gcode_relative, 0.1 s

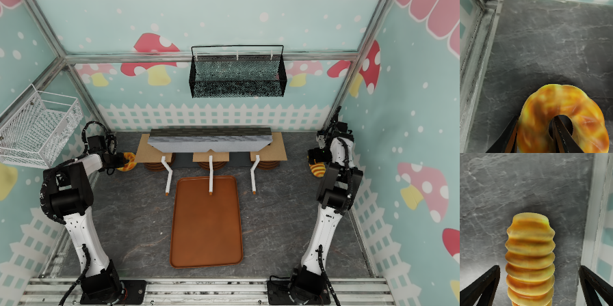R 527 -499 42, 34 -4 -94, 6 -100 6, 91. L 539 448 19, 60 7 -80, 12 -99 0, 36. Camera -119 -75 894, 63 0 -78, 0 -100 0

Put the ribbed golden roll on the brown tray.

T1 G91 G1 X0.5 Y-0.9 Z-3.0 A0.0 B0.0 C0.0 S92.2
T2 G91 G1 X1.6 Y-0.1 Z0.5 A0.1 B-0.4 C-0.1 S29.2
